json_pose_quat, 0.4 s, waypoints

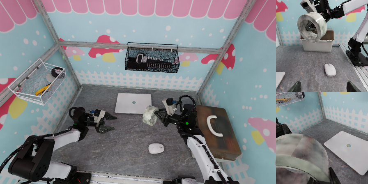R 328 -145 268, 48 85 -22, 82 -53 -22, 18. L 255 93 230, 0 -100 0, -100 0 2, 64. Camera -74 -62 874, 67 4 -74, 8 -100 1
{"right": {"position": [0.328, -0.145, 0.268], "rotation": [0.371, -0.716, -0.315, -0.500], "gripper": 0.018}, "left": {"position": [0.255, 0.093, 0.230], "rotation": [0.503, 0.504, -0.497, 0.495], "gripper": 0.064}}

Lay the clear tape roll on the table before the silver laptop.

{"right": {"position": [0.336, -0.055, 0.260], "rotation": [0.443, -0.555, -0.464, -0.530], "gripper": 0.000}, "left": {"gripper": 0.065}}
